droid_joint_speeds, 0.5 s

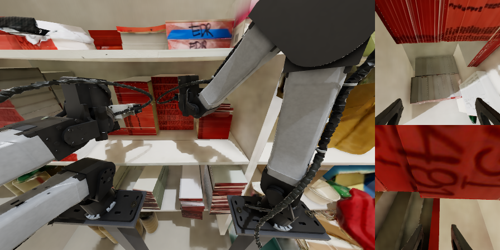R joints 44 100 49 44 67 -85, 402 -62 626, 92 -40 -4, 4 -1 100, 36. L joints -10 15 14 -10 -45 82, 219 312 615, 80 58 -14, -13 -7 -99, 93. Camera -138 -12 763, 87 4 -49, 5 -100 0

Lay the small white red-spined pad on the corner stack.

[0.28, -0.05, -0.02, -0.19, 0.29, 0.14, 0.62, 0.00, 0.00, 0.00, 0.00, 0.00, 0.00, 0.00]
